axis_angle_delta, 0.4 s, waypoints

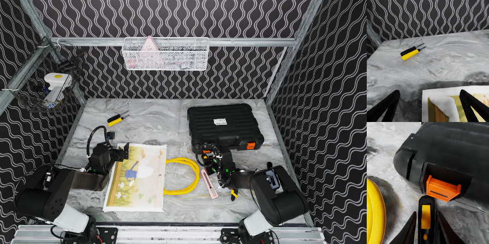R 332 -170 24, 68 34 -65, 44 -90 -1, 32. L 382 262 85, 93 -3 -36, -6 -99 -8, 92. Camera -129 -58 891, 62 1 -78, 1 -100 0

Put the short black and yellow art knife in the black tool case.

right position: -0.6 -0.2 -0.8; rotation: -0.43 0.90 0.04 1.2; gripper: 2.2
